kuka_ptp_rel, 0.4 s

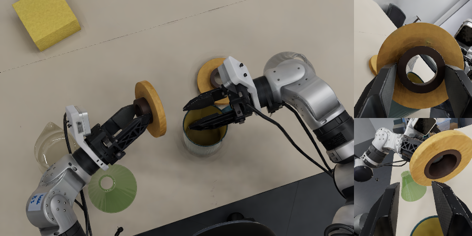R joints -59 -48 28 16 57 33 71, 298 -23 180, -7 98 -16, 94 1 -33, 33. L joints -36 19 22 -3 -51 69 -43, 333 61 161, 48 -87 6, -63 -30 72, 48. Camera 102 50 925, 26 -6 -96, -23 -97 0

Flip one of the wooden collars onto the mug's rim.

R: PTP_REL {A1 2.99, A2 2.56, A3 -1.49, A4 1.14, A5 1.46, A6 -3.72, A7 0.96}
R: GRIP(33.6)
L: PTP_REL {A1 2.80, A2 -4.28, A3 2.83, A4 -2.98, A5 -3.10, A6 0.19, A7 1.27}
L: GRIP(4.3)
